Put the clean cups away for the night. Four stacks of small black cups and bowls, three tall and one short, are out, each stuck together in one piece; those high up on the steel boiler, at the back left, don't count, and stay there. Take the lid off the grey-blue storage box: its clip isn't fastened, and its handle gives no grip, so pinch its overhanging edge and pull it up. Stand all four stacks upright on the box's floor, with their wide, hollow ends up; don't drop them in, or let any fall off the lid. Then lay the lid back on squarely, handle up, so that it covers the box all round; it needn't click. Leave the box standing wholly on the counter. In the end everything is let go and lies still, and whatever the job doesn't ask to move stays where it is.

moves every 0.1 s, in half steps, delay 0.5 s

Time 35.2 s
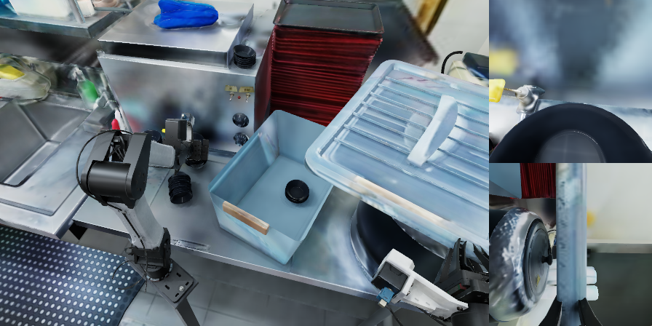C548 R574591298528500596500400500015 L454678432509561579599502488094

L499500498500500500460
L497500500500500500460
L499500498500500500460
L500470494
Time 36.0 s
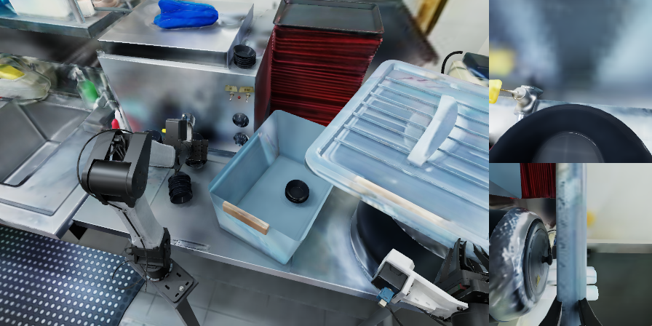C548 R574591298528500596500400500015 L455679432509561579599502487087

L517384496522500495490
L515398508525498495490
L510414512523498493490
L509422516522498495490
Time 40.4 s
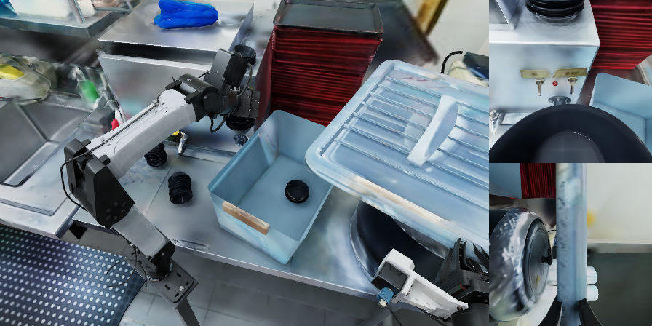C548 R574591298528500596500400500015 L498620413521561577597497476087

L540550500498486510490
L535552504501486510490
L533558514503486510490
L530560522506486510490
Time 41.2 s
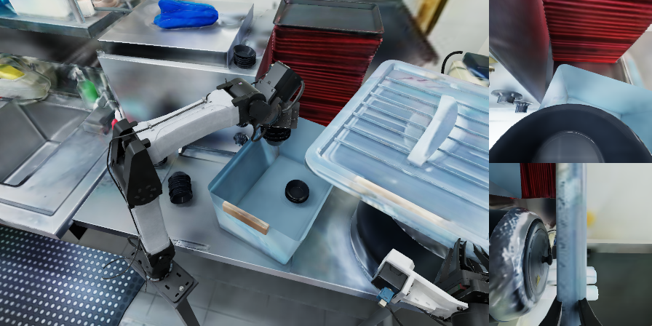C548 R574591298528500596500400500015 L523627408522565573597495476087

L507594526506490516490
L507594526506490516490
L504586526507492515490
L504588523507492515490
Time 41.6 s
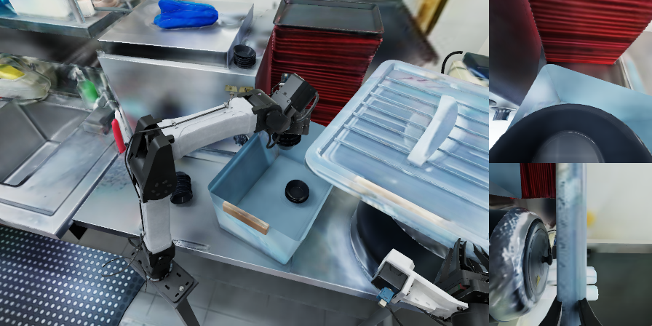C548 R574591298528500596500400500015 L531635412522563575597494477087

L501592520507492515490
L499588517507492515490
L492588512506492516490
L484580506506494516490
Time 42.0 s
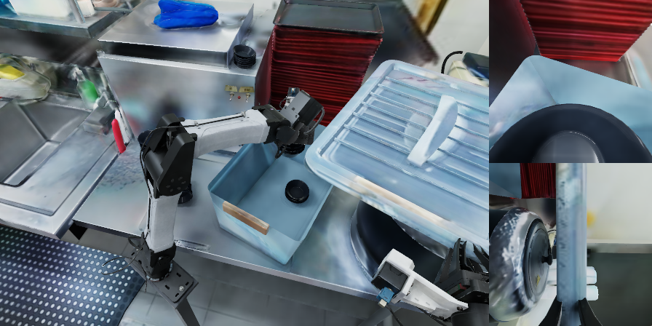C548 R574591298528500596500400500015 L537648416520562576597496478087

L479568503506494516490
L476558502506494516490
L476550502506492516490
L473544499505492515490
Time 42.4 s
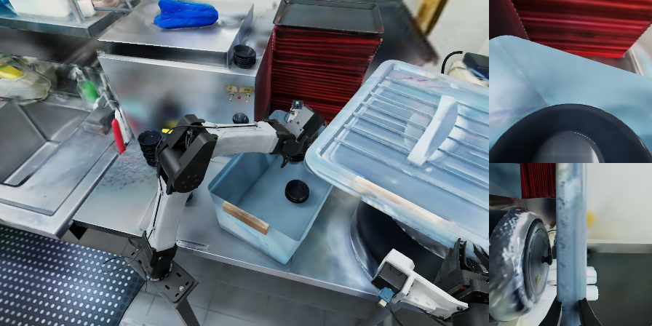C548 R574591298528500596500400500015 L541660420519562576598496478087

L469542498503492516490
L466542495503492519490
L466544495503492519490
L465546493503492519490
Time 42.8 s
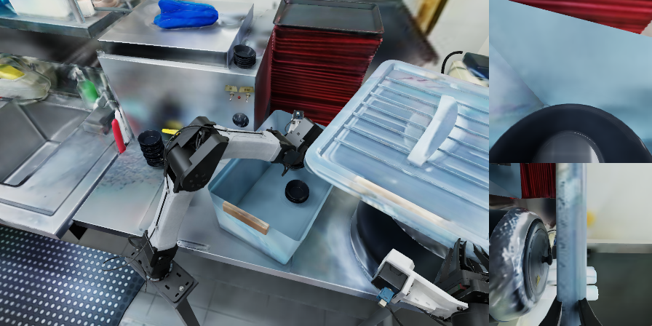C548 R574591298528500596500400500015 L543669421520561577597497478087

L464548494500492518490
L464542494500494518490
L464534494502494517490
L464530494502494517490
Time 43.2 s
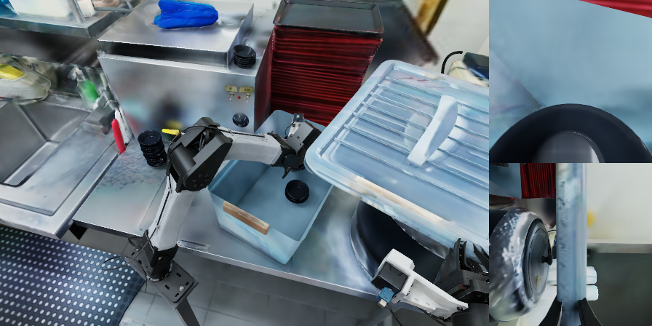C548 R574591298528500596500400500015 L543671421520560578597496478087

L464526494502492517490
L465524496500492518490
L466524495500492518490
L466524495500494518490
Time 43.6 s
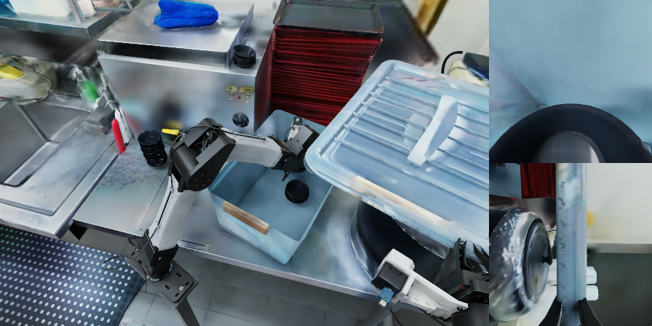C548 R574591298528500596500400500015 L543674421520560578597496478087

L471522494500496516490
L479516494498498513490
L490506495498498507490
hold
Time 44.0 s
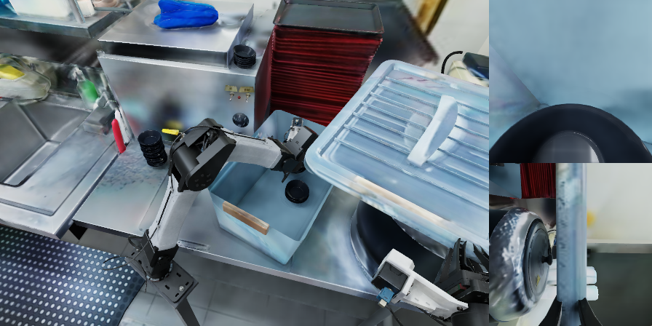C548 R574591298528500596500400500015 L543675421519559578598497479087

hold
hold
hold
hold
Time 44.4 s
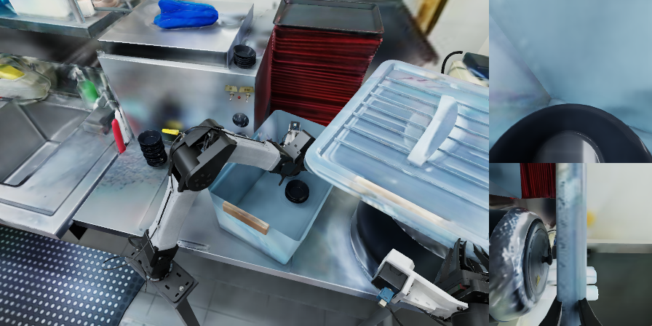C548 R574591298528500596500400500015 L539678420514560579598503481087

hold
L501496502
L504496502
L504498502
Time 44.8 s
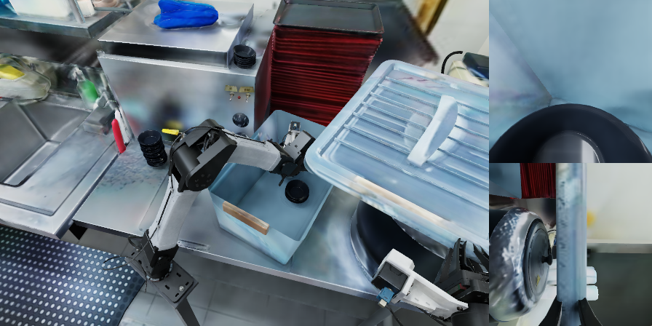C548 R574591298528500596500400500015 L538678420513560579598504481087

L504498502
L504496502500500497514
L504498502500500497509
L504498502500502497508
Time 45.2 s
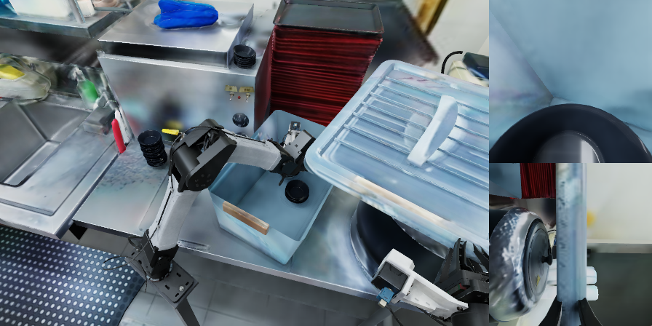C548 R574591298528500596500400500015 L538678420512561578598505481087

L499510496
L494524490494504505500
L492524488494504505500
L493518485494504505500
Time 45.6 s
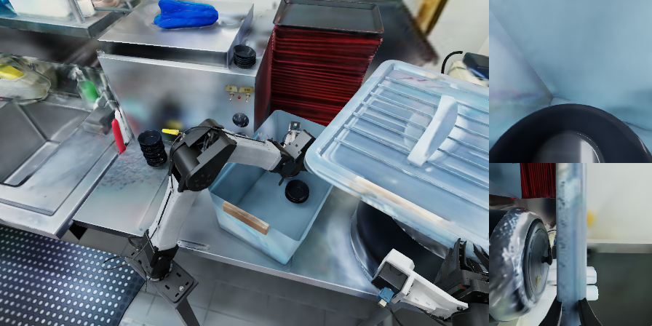C548 R574591298528500596500400500015 L538677420512560579598505482091

L493510482494504505500
L497500481493504504500
L496494480494504502500
L496488477495504504500
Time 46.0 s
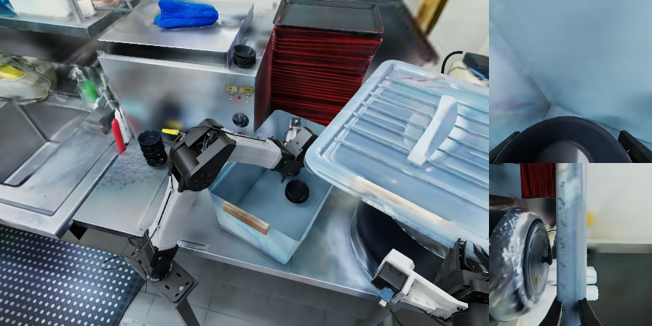C548 R574591298528500596500400500015 L540675422513558581598502483094

L496484477495504504500
L498486476495504504500
L495488475495502504500
L486452459494500505500
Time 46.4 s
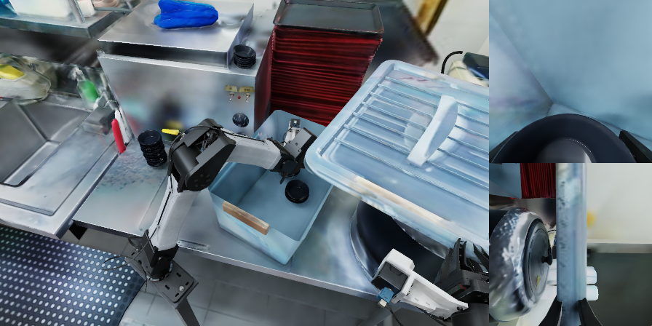C548 R574591298528500596500400500015 L539675421512558580598503483094

L476414441495498507500
L448386434495494507500
L427372436498490507500
L396398447498484507500
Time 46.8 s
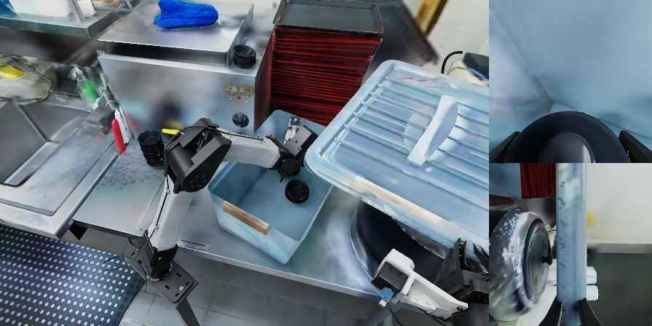C548 R574591298528500596500400500015 L539672420513558580598503482094

L380432453495482510500
L378472462491484511500
L382500467488486510500
L393514476488486510500
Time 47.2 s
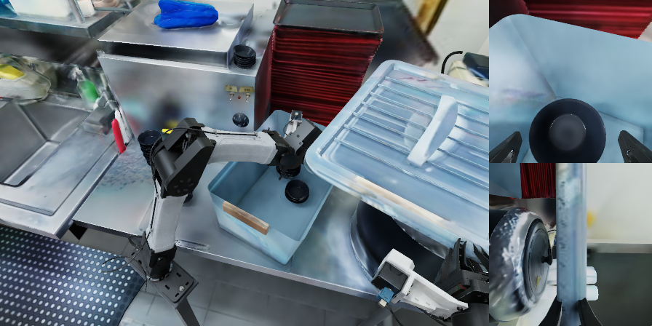C548 R574591298528500596500400500015 L537659412515559579598501481095

L398520479487488506500
L402522478487490500500
L405524479486492499500
L408526479483492496500
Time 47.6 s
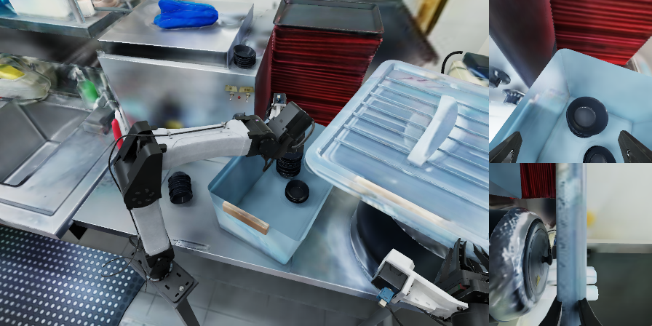C548 R574591298528500596500400500015 L523641405513557581599497486095

L411530479482492494500
L414536479482494494500
L414544476480494496500
L415546475480496496500
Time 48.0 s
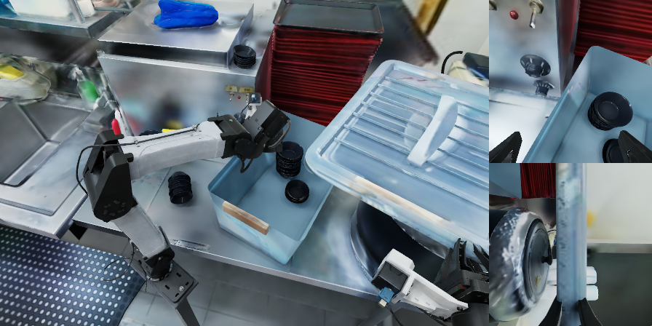C548 R574591298528500596500400500015 L507640402509559580600495492095

L421548476480496496500
L424554476479498497500
L425558474480498499500
L428560475479500500500
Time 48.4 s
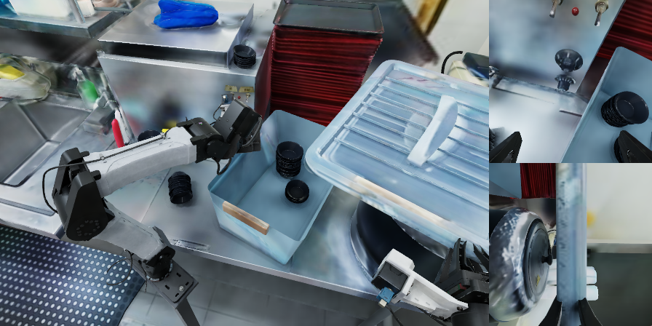C548 R574591298528500596500400500015 L493640400510561579599487498095

L430564473480500501500
L433566474481500503500
L438568474481502503500
L441570471484502503500
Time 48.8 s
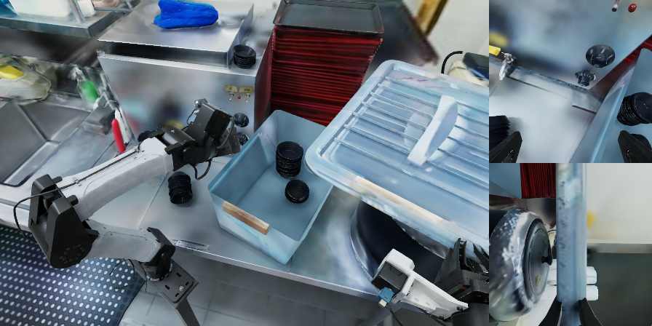C548 R574591298528500596500400500015 L479643398510563577598480505095

L443572470485502505500
L448570471488502505500
L456570467488500505500
L463572463490500506500
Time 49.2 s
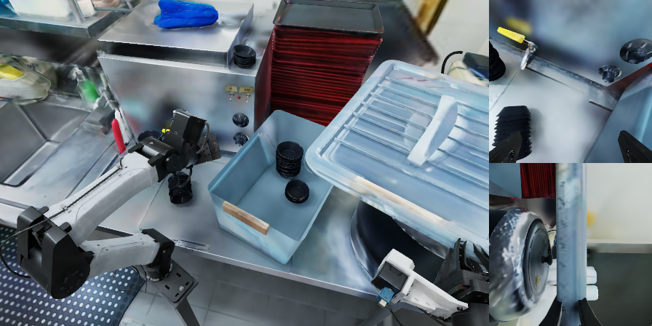C548 R574591298528500596500400500015 L466649396507567574597477511095

L467572462490500506500
L476568460491498508500
L486560465492498509500
L491554468492496509500
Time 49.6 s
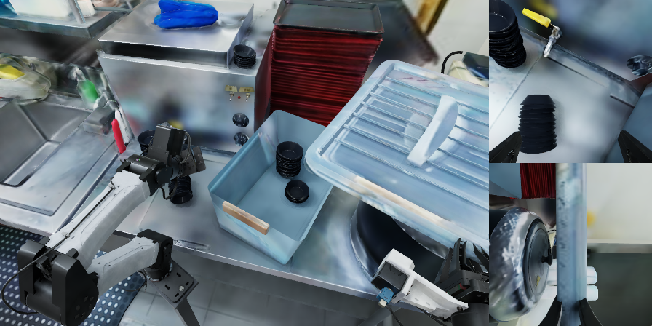C548 R574591298528500596500400500015 L455659391504570572596478516095

L491550471492494509500
L488544474491492508500
L485538476492490507500
L483536477491490508500
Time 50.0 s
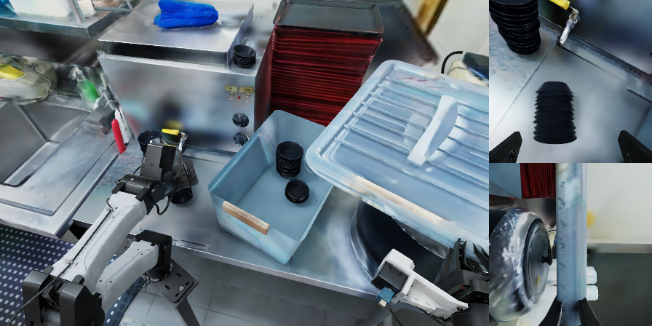C548 R574591298528500596500400500015 L449667386501570572596480518095

L485534479490492506500
L487536485490494506500
L487538488490494506500
L489540491491496508500
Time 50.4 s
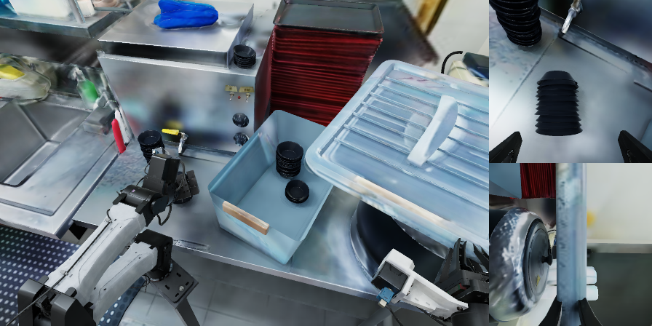C548 R574591298528500596500400500015 L450672383499569572597482518095

L492530494492496507500
L495520497495496504500
L495514497495496504500
L495516497494498502500
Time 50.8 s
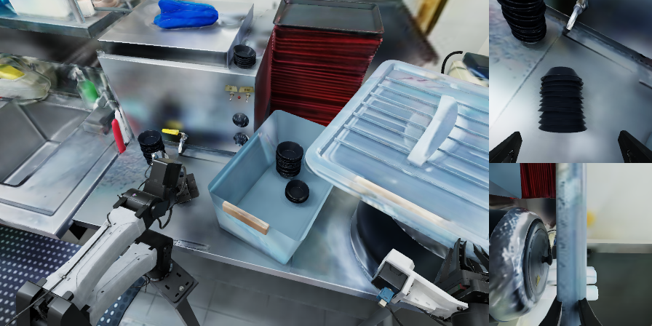C548 R574591298528500596500400500015 L449674382497569572596483520095

L495518494493498504500
L495518494493498504500
L495518494493498504500
L495512494494498502500
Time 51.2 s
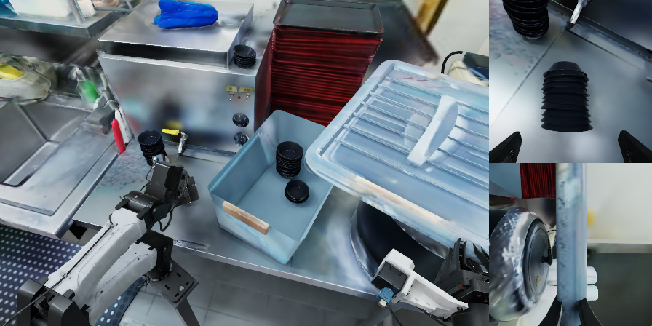C548 R574591298528500596500400500015 L448676381495570571596485521095

L497506497
L497502497
L497502497
hold
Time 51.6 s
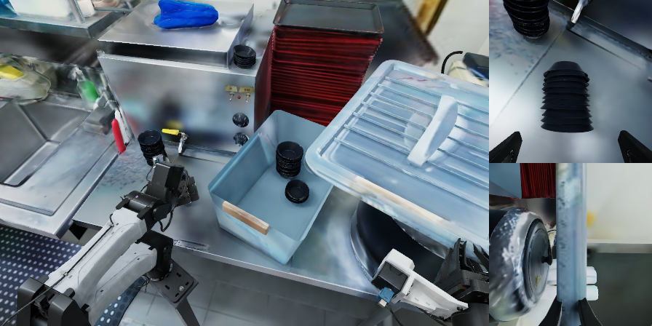C548 R574591298528500596500400500015 L448677381495570571596485522095

hold
L493506501498506501500
L487510503498510501500
L488514508500514500500
L503512513503520497500
L514506520506522498500
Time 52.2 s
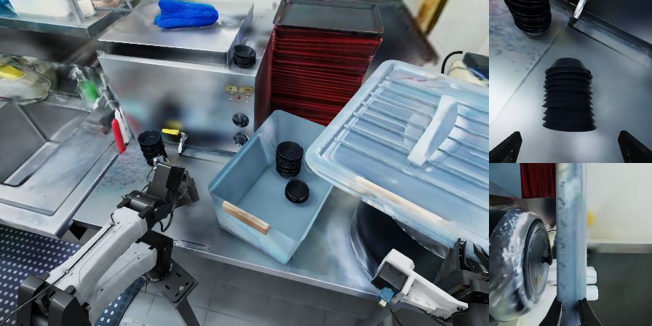C548 R574591298528500596500400500015 L448678381494571570596486522095

L518502524507522496500
L517502525507518496500
L514502525506516498500
L514498522509514498500
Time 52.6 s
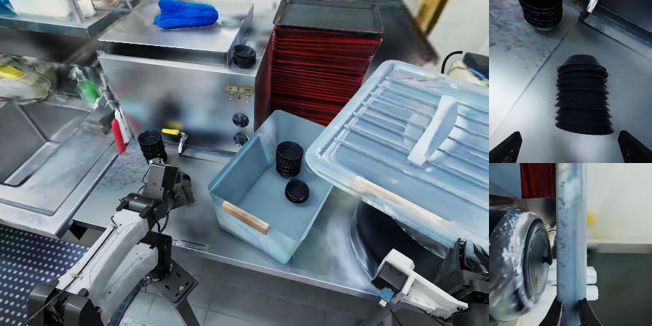C548 R574591298528500596500400500015 L443682380492574567596488525095

L513494518509512498500
L512496516509510498500
L510498518507508499500
L508502519506506498500
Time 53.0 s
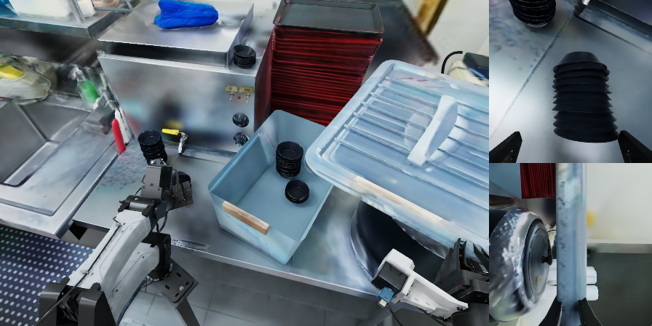C548 R574591298528500596500400500015 L444684382496574567597488519095

L508502522506506498500
L508500522507506499500
L508498522509504498500
L508498522509504498500
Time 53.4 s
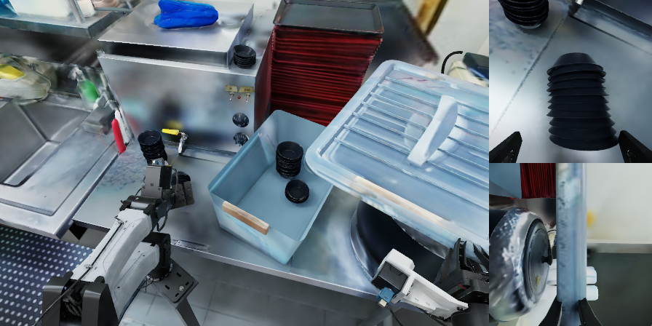C548 R574591298528500596500400500015 L445685383499574568598487516095

L507498523509504498500
L507500523509504498500
L505500522509504498500
L505498522509504498500
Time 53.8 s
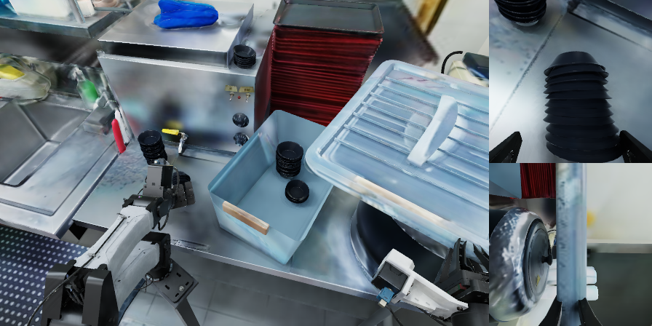C548 R574591298528500596500400500015 L445687384499574567598487515095

L505498522509504498500
L507498523509504498500
L507498523509504498500
L507498523509504498500
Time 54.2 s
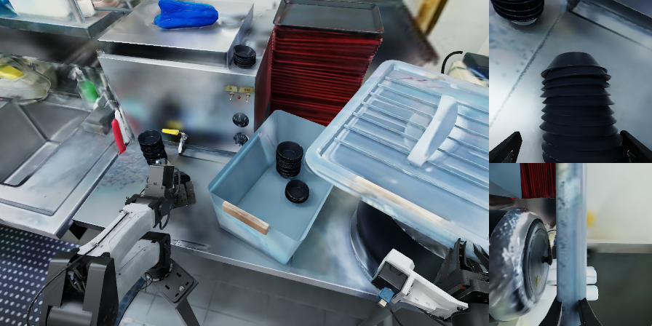C548 R574591298528500596500400500015 L445689386499574567598487515095

L507496523510504499500
L505498525510504499500
L505498525510504499500
L507498526510504499500
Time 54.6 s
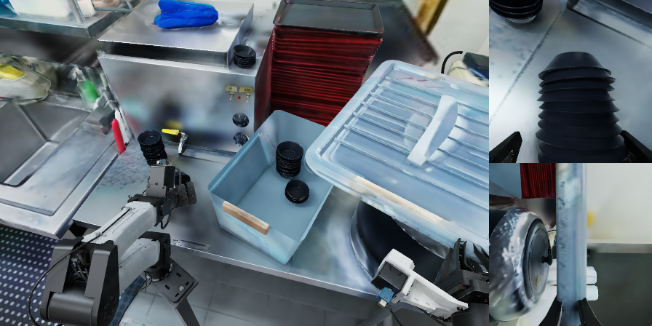C548 R574591298528500596500400500015 L445691387499575567598487516095

L505498527511504498500
L505498527511504498500
L505494525511504498500
L506490519509504498500
